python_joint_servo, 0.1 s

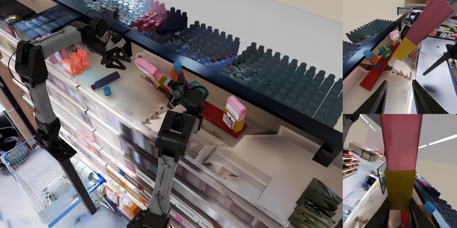R joints 20 127 77 70 -69 -9, 424 25 257, -1 99 12, 89 -5 46, 36. L joints 7 98 91 -59 60 63, 387 207 294, 32 -83 -46, -93 -36 0, 50. Camera -190 -532 1023, 50 42 -75, 64 -77 0
right.servo_j([0.355, 2.222, 1.350, 1.222, -1.200, -0.154])
right.gripper.move(0.036)
left.servo_j([0.131, 1.714, 1.580, -1.027, 1.042, 1.101])
left.gripper.move(0.050)

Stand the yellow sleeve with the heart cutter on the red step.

right.servo_j([0.366, 2.236, 1.360, 1.229, -1.193, -0.129])
right.gripper.move(0.000)
left.servo_j([0.111, 1.808, 1.764, -1.190, 1.120, 1.475])
left.gripper.move(0.062)
